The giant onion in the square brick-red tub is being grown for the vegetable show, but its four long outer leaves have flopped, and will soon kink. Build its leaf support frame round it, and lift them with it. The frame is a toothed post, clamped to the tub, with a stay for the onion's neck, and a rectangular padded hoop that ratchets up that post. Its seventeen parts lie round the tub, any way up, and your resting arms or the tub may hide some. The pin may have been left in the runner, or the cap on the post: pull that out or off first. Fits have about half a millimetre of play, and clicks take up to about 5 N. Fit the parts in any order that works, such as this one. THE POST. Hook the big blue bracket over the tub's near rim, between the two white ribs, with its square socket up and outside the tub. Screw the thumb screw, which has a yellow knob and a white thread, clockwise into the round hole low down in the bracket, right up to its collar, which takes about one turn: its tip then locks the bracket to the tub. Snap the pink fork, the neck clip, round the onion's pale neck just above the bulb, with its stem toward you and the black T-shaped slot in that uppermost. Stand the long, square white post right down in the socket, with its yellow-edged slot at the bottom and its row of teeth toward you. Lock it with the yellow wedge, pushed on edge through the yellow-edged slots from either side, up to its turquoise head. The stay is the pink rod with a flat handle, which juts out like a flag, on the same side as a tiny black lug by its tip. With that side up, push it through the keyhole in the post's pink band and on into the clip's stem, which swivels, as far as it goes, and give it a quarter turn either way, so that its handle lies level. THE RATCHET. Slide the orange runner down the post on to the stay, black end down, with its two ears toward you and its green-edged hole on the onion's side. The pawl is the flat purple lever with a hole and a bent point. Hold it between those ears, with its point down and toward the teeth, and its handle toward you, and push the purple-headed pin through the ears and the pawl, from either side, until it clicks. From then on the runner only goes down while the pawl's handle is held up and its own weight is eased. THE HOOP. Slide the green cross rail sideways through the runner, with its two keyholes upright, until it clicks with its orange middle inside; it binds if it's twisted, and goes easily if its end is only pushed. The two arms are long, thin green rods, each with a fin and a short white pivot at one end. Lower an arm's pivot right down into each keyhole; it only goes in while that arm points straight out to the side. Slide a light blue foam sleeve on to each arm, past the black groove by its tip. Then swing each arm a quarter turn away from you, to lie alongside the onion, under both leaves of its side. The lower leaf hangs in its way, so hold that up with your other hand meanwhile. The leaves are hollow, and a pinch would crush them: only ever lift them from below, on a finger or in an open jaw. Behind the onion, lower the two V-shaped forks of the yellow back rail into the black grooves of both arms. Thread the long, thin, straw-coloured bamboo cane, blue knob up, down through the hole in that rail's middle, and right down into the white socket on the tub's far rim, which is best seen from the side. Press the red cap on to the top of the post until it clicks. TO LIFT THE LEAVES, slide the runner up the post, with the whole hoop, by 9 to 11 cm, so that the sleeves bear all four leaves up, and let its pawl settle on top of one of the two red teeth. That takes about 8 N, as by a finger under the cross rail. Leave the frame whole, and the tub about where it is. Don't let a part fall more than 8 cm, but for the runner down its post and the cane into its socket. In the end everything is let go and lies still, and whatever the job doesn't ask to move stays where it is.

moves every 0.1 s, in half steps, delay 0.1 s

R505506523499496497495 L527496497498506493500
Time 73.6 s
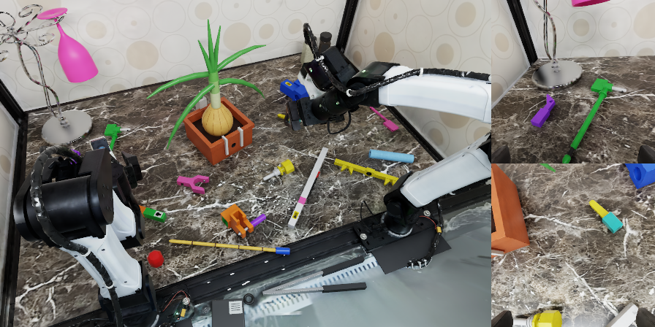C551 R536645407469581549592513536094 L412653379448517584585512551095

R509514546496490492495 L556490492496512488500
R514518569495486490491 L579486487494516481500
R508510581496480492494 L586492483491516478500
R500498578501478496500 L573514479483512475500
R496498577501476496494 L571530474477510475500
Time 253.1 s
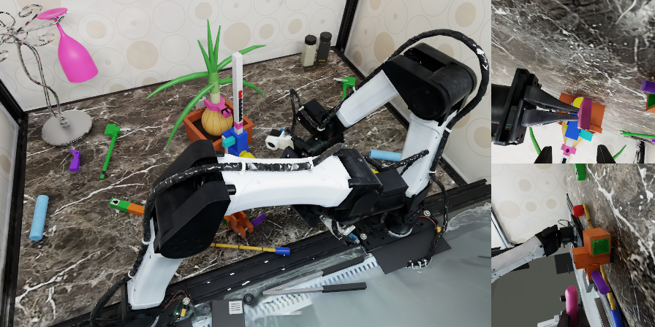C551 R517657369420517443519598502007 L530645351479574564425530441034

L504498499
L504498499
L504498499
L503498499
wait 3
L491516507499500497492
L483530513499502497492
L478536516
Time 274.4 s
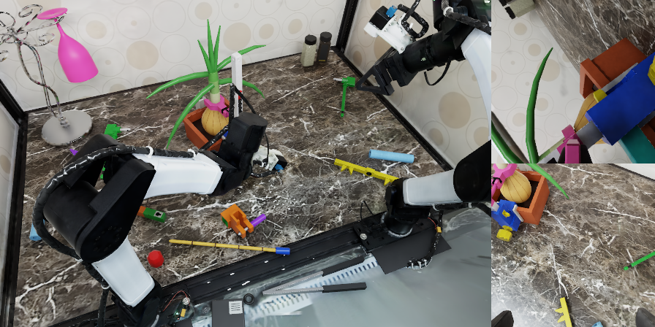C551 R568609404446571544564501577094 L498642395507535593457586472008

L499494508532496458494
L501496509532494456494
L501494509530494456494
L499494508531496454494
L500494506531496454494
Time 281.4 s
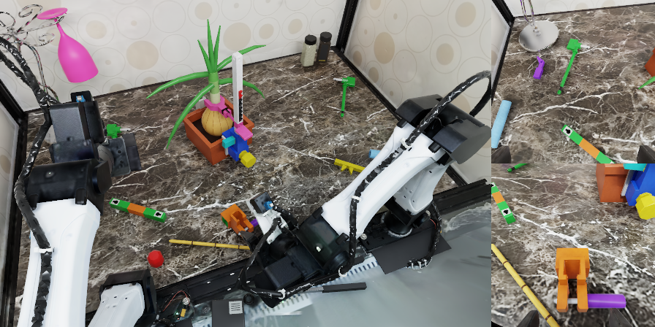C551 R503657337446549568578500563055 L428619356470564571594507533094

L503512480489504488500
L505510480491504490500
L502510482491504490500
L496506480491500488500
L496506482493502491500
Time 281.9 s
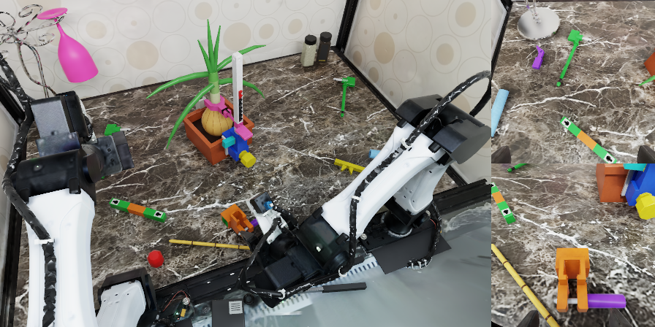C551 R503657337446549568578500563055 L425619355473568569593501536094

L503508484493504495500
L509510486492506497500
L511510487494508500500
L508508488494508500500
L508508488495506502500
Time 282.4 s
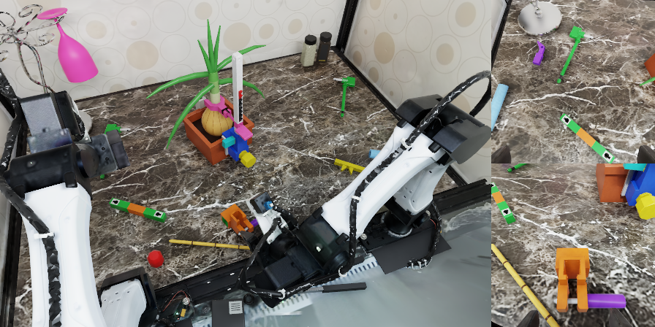C551 R503657337446549568578500563055 L425619354475569568593498537094

L506508487495506502500
L506508489495504502500
L503508492496504501500
L504508495
L503504499
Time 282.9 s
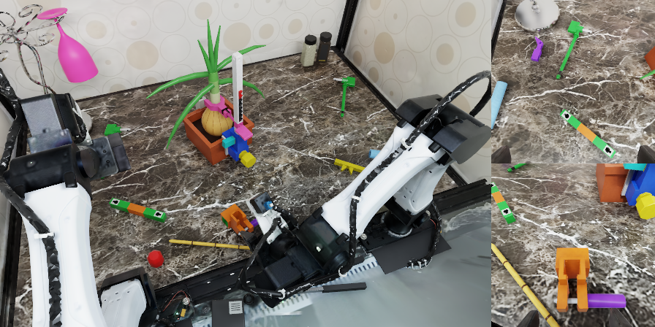C551 R503657337446550568578500563055 L426620353476571566594499535094

hold
hold
hold
R488510515
R476520527
R478520526
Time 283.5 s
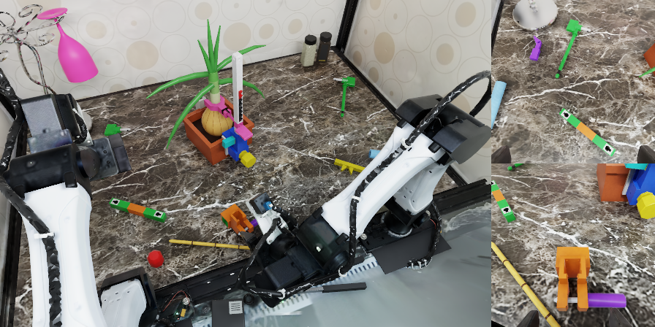C551 R503658338446550568578499563055 L426620353476571566594499534094

R474520527
R472518520
R473518518
R476516519
R480514516
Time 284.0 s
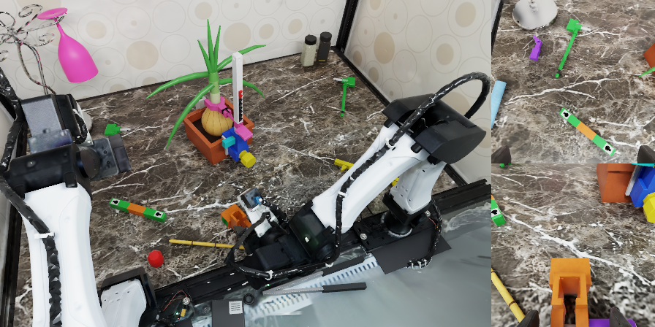C551 R499662343447550568578498563055 L426621353477571566594499534094

R483512513
R486510510
R486508510
R487508512
R488510515
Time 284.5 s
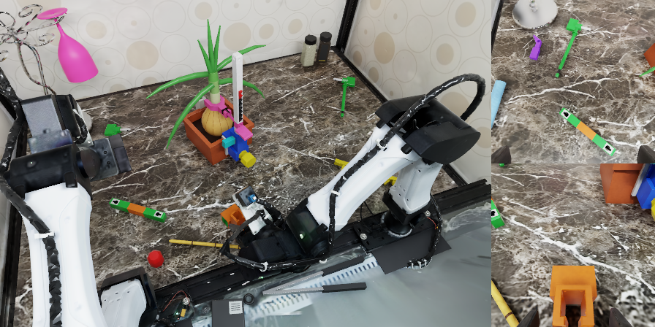C551 R496664345446550568577498563055 L426621353477571566594499534094

R492510512
R494506506
R495504502
R497502503499502502481
R497502503500502500481
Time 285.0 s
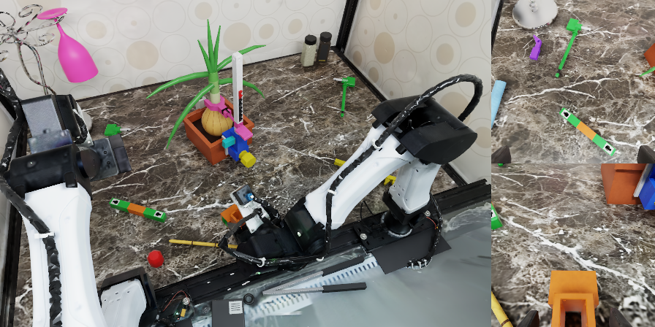C551 R495665346446550567577498563042 L426621353477571566594499534094

R497502503500502500490
R497500503
R497498503
R496496501
R496496499499500502464
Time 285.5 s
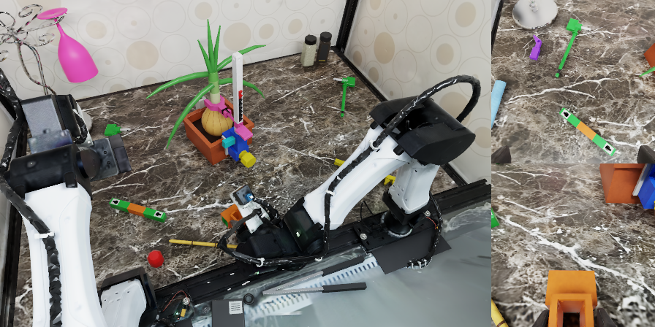C551 R496666347447550568578497563037 L426621353477571566594499534094

R496496499499500502464
R496496499499500502470
R496496499499500502470
R496496499499500502470
R498496499
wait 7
R500472500
R499444502
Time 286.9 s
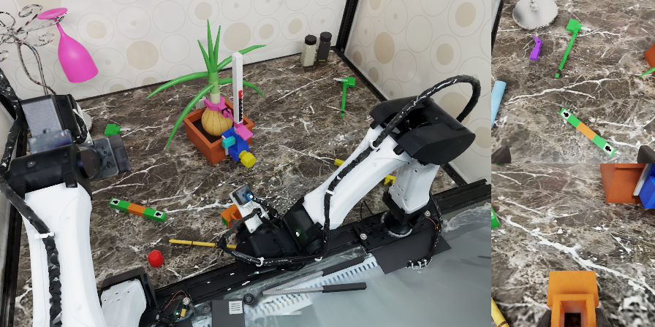C551 R495665346446551568578498563031 L426621353476571566594499534094

R507410511
R516382520
R529370533
R537374540503500492490
R540380544504500489490
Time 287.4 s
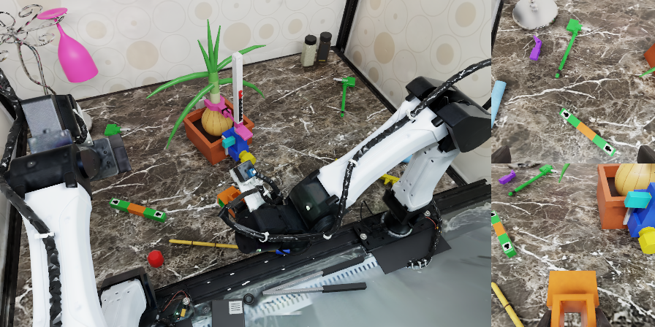C551 R495643350444549567578504562031 L426621353476571566594499534094

R542384544505498487490
R541384546505498487490
R540384548505498487490
R533384552505498487490
R530388553505496487490
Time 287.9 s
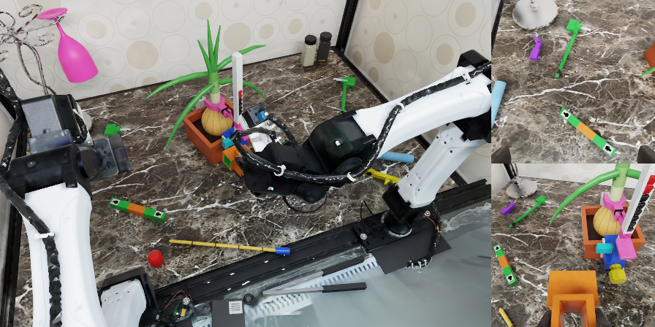C551 R499617359446548569580504560031 L426621353476571566594499534094

R525390555503496486490
R521392556503494486490
R516392558502494488490
R510398556503492486490
R502416556501492484490
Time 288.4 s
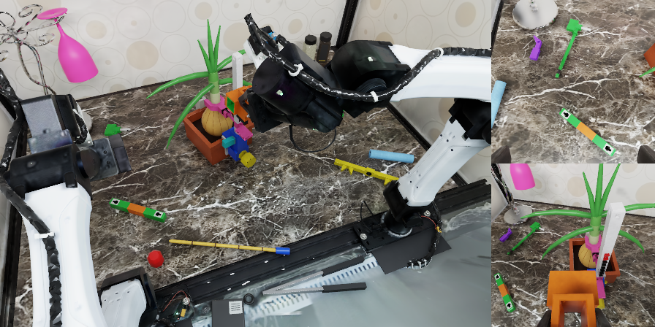C551 R502590373447547571582505558031 L426621353476571566594499534094

R494432553501490484490
R490452554500490483490
R485462554499490485490
R478472558500490487490
R475482555500490489490
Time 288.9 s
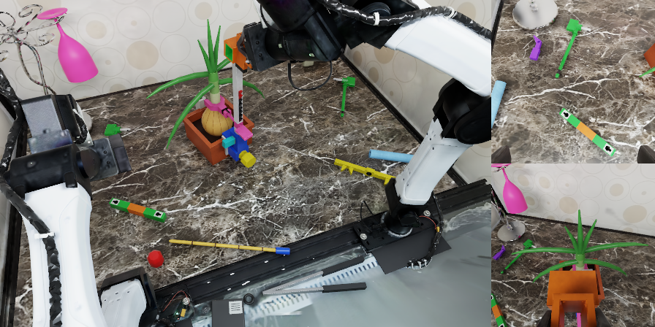C551 R500575389450548572583501556031 L426621353476571566594499534094

R477492541499488491490
R476498532498488493490
R477500528498488495490
R478500526499490497490
R479500522498492499490
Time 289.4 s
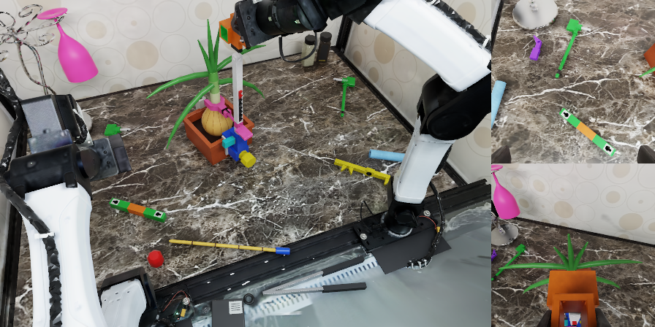C551 R498574398451550572582498557031 L426621353476571566594499534094

R482508509498492499490
R483510500499492502490
R484514497499494502490
R486518497499494504490
R492508497499494508490
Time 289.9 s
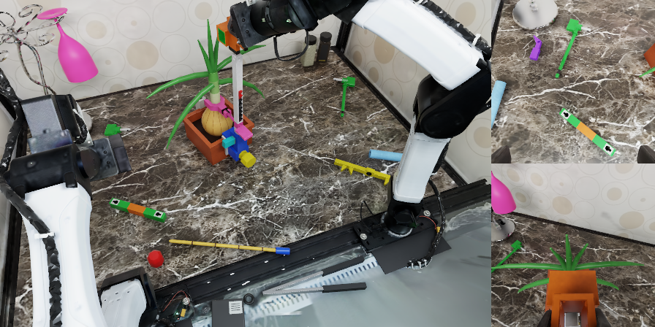C551 R496578400453553570581495558031 L426621353476571566594499534094

R495500496500496511490
R499486496502496511490
R498476495504496514490
R499476496502496511490
R500480494502496511490
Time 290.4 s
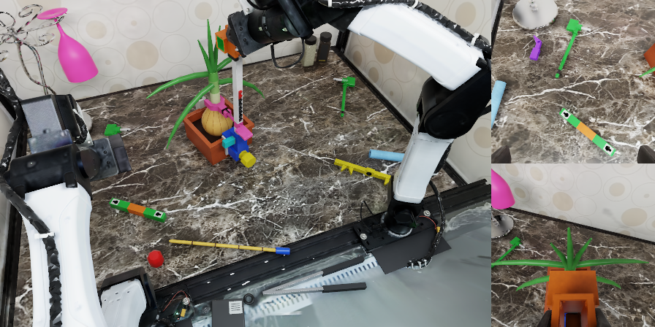C551 R495581400452553570581495559031 L426621353476571566594499534094

R500482494501496509490
R500482494501496509490
R499482496501496509490
R499488496500498506490
R499496497
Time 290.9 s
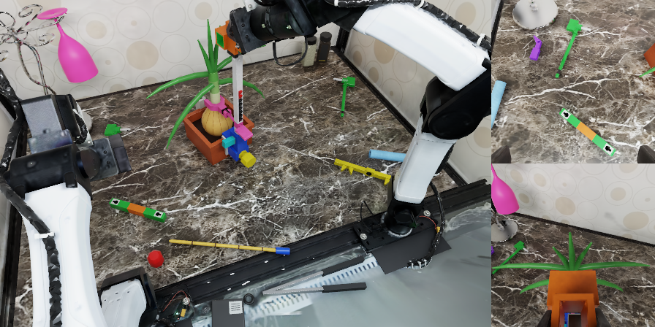C551 R496578399449550570580498560031 L426621353476571566594499534094

R496502499
R496504499
R498504499
R497504501
R497504501
R498504499
R497504501
R497504501
R497504501
R497504501
hold
R497504501
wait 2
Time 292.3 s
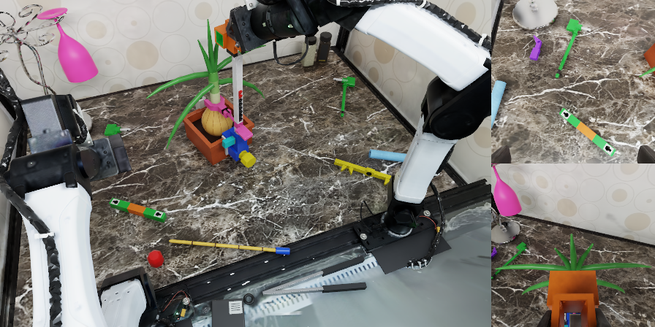C551 R495578399449550570580498560031 L426621353476571566594499534094

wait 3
R504498501
R508496503
R506502502
R506504502
R506504502
R506504502
R506502502
R506500502
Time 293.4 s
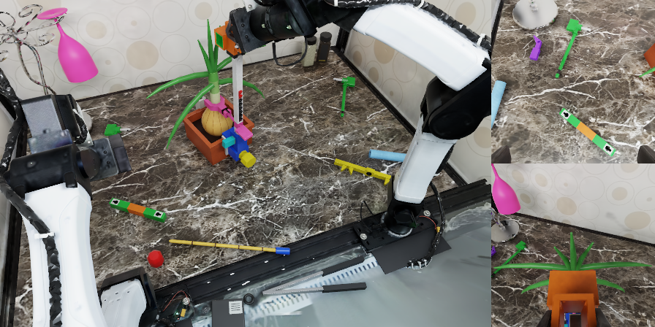C551 R495579399449551570580498560031 L426621353476571566594499534094

R506500502
R506496500
R505494498
R504494499
R503496499
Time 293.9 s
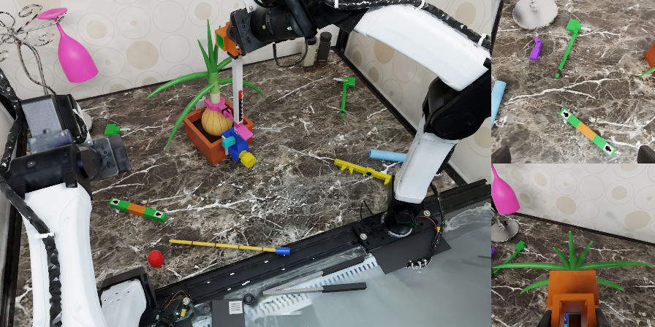C551 R495579399449551569580498560031 L426621353476571566594499534094

hold
hold
hold
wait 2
R499502502
R499508504500498500490
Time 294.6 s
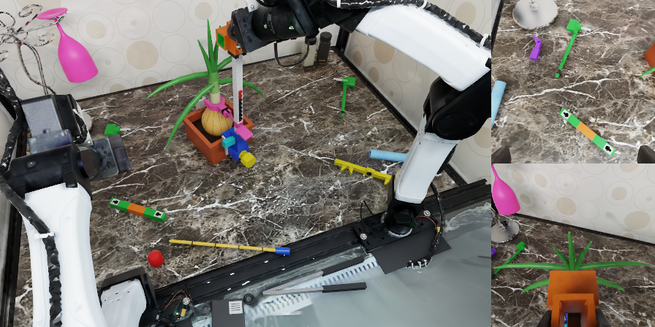C551 R496579399449551570580499560031 L426621353476571566594499534094

R499510504
R499510502
R497508501
R497510501
R497512501
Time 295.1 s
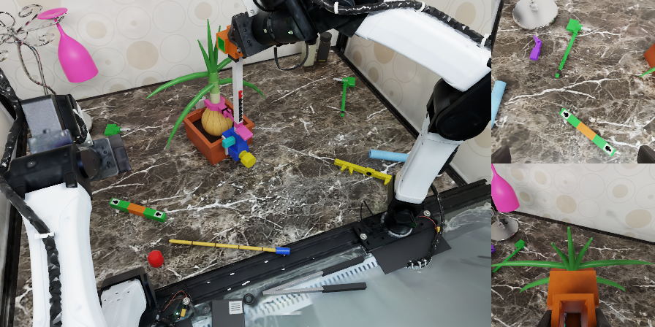C551 R496582400449551569580499560031 L426621353476571566594499534094

R497514501
R497512501
R497510501
R499510502
R499510502
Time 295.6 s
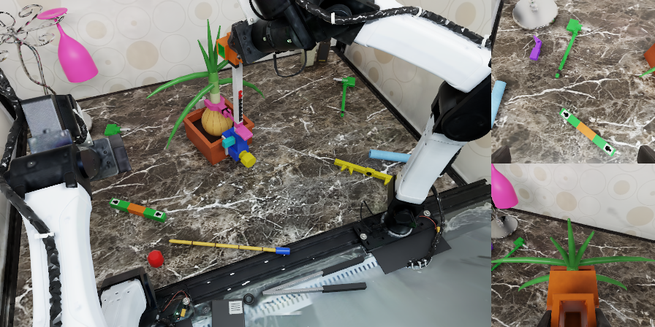C551 R496585400449551569580498560031 L426621353476571566594499534094

R499510502
R497512501
R497512501
R497512501
R497512503
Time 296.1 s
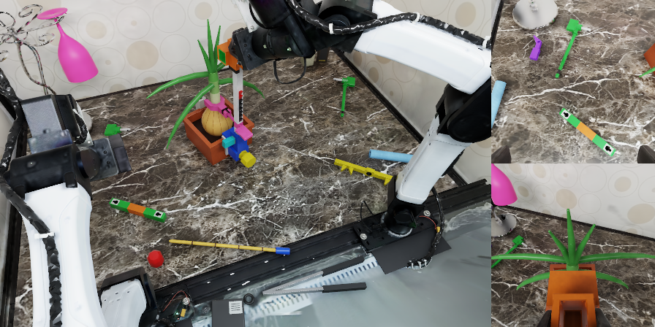C551 R496589400449551569580498560031 L426621353476571566594499534094

R499510502
R499510502
R499510502
R499510502
R497512501
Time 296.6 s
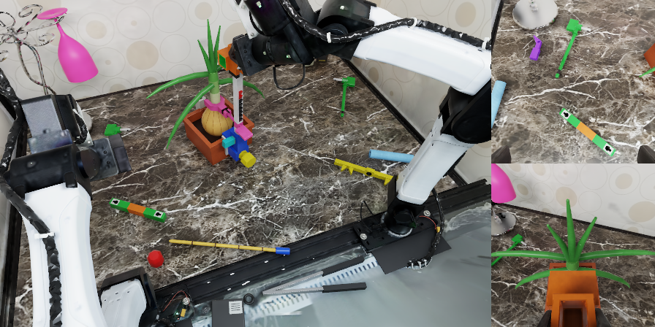C551 R496592400449551569580499560031 L426621353476571566594499534094

R497514503
R497514501
R499514502
R499514502
R499512502
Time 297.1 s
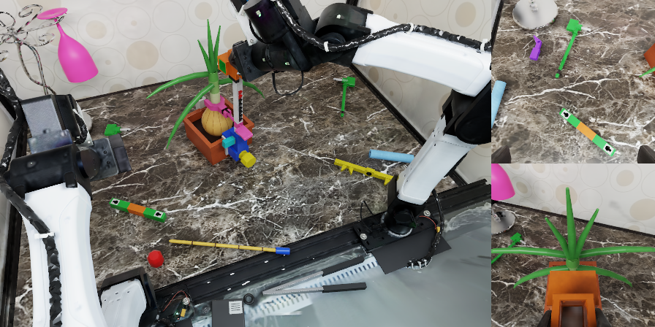C551 R496595400449551569580499560031 L426621353476571566594499534094

R499514502
R499516502
R499516502
R497520501
R496522501
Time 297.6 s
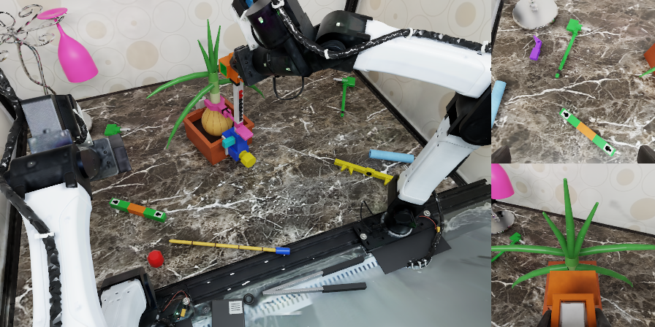C551 R496597400448550569580499560031 L426621353476571566594499534094

R497520501
R497518501
R500518500
R500516500
R499518502
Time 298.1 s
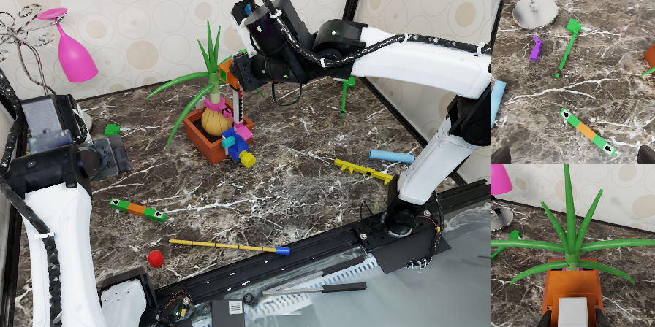C551 R496600400448550569580499561031 L426621353476571566594499534095

R497520501
R497520501
R499518502
R500518500
R500516500
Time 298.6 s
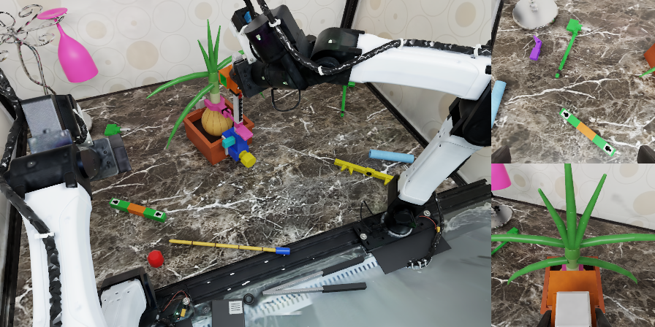C551 R496604400448550569580498561031 L426621353476571566594499534095

R499516502
R499518502
R499518502
R499516502
R500510500
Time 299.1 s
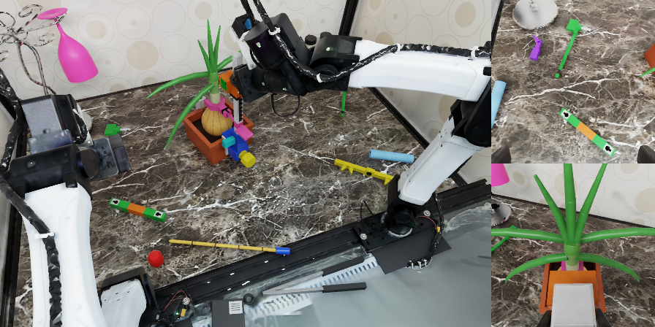C551 R496607400448550569580498561031 L426621353476571566594499534095

R500506500
hold
hold
hold
R501500498500500500514 L483516511497502501492
R499498497500500500514 L466534524494502500492
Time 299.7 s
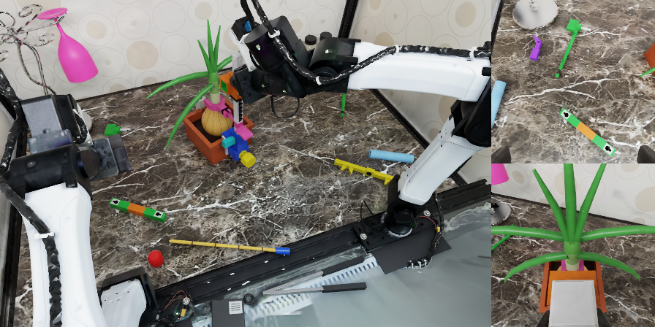C551 R496608400448550569580498561032 L425621353476571566594499535092

R508490484500498500513 L453550539492506499487
R518486472 L451556551492512499492
R523486470 L457548551494516500500
R526494467495500496500 L459540551497518503491
R529506472491502495500 L456534553499518504491
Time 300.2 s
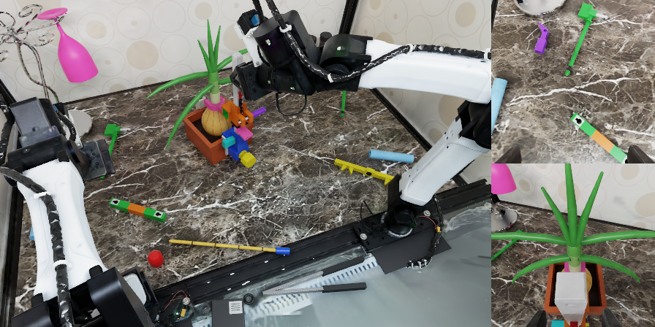C551 R498602396445547569579502562044 L414633360479578559594499535073

R530512474487502495500 L454538554499518504495
R526520481484500499500 L449546554497518503492
R521528488478498501500 L449544556497518503492
R515538495476498502500 L449540556499516504495
R513542498473496503500 L445534559499516504491
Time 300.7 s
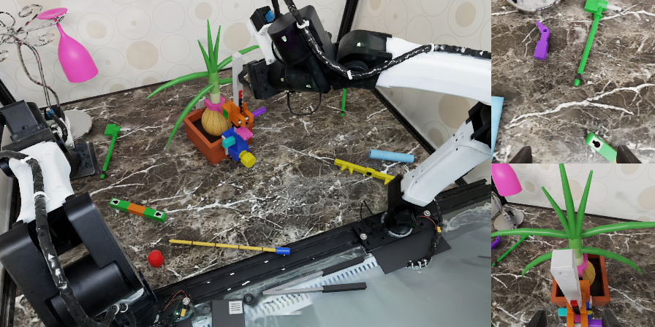C551 R502601395442549565578510561044 L405645367484582555596499530063

R511542498471494505500 L442528562501516504492
R508538494472494507500 L440526562501516504500
R507534492470492508500 L444532559499516502491
R505536491469492510500 L444536557497516501491
R505532493471492511500 L447534554497514501495
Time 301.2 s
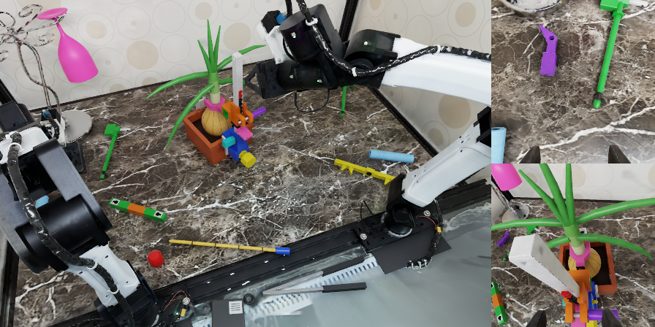C551 R505606396438554557576524560044 L393654377488585552597499524047

R505534493468490514500 L447538554497514501500
R505534493462490517500 L448540552497514501500
R501526492470492513500 L463528538497512501500
R500528489467490516500 L470524532498512499500
R501530490464488519500 L474522531498512499500
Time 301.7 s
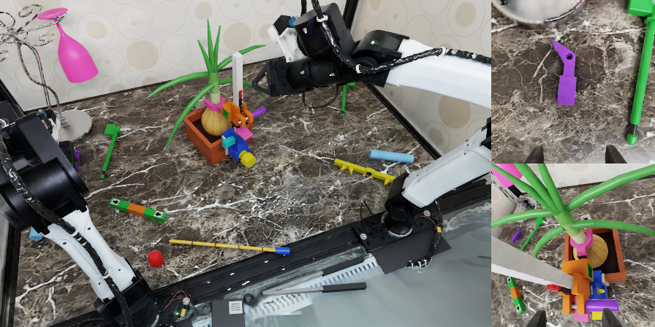C551 R508610398431557545571543555044 L383662385490586550598500519047

R508536494458488523500 L479516524498510499500
R508534494455488527500 L491516514499508497500
R504532489452484528500 L502510505499506497500
R501528485452482530500 L502504505499506497500
R503528486452482530500 L502504505499506497500
